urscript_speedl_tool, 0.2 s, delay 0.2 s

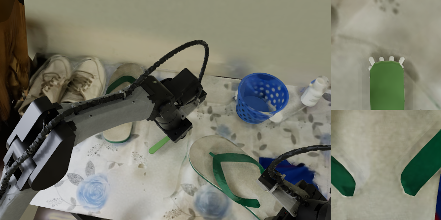R 242 682 168, -28 89 35, 68 -7 73, 73. L 31 771 406, 22 96 18, 65 0 -76, 49. Camera 799, 0 85 52, 100 0 0

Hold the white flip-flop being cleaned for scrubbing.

speedl(in_tool([0.000, 0.000, 0.000, 0.00, 0.00, 0.00]), a=5) # right
rq_move(167) # right
speedl(in_tool([-0.008, 0.026, -0.057, -0.13, 0.32, 0.43]), a=5) # left
rq_move(117) # left
